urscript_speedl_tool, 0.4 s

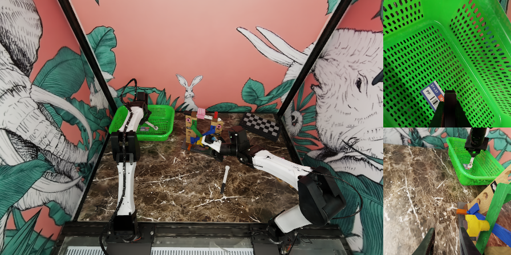R 68 691 445, -83 47 32, 24 -21 95, 30. L -304 793 729, -26 85 45, 56 -25 79, 13. Camera 879, 1 77 64, 100 -1 0

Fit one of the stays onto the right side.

speedl(in_tool([0.072, -0.035, 0.086, 0.12, 0.13, -0.17]), a=5) # right
rq_move(173) # right
speedl(in_tool([0.039, 0.040, -0.082, -0.29, -0.10, -0.18]), a=5) # left
rq_move(255) # left
